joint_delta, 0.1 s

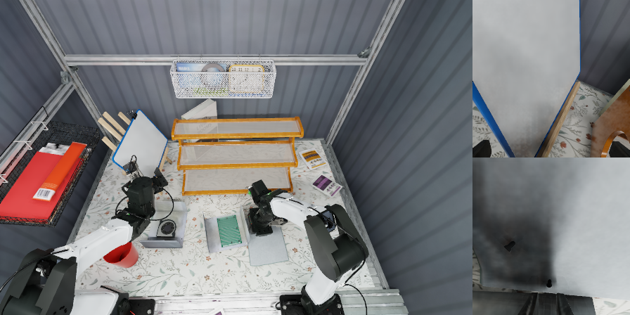R joints 26 99 56 -41 -15 105, 254 -131 26, -3 27 -96, -98 -21 -3, 15. L joints -18 80 38 23 -34 -24, 407 269 190, 92 29 -28, 35 -91 21, 92. Camera -79 -46 880, 63 -3 -77, -3 -100 1

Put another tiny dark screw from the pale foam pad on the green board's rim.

R500532512498504500501
